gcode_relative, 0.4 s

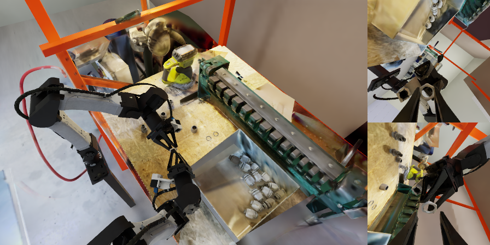R 284 -21 205, 29 96 0, -36 11 92, 39. L 288 12 204, 12 -95 -30, 58 -18 79, 26. Camera 137 -301 875, 30 47 -83, 85 -52 1

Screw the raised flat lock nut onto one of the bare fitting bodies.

T1 G91 G1 X0.0 Y0.0 Z0.0 A0.0 B0.0 C0.0 S37.6
T2 G91 G1 X-0.9 Y-9.4 Z-0.4 A0.0 B0.0 C0.0 S0.0
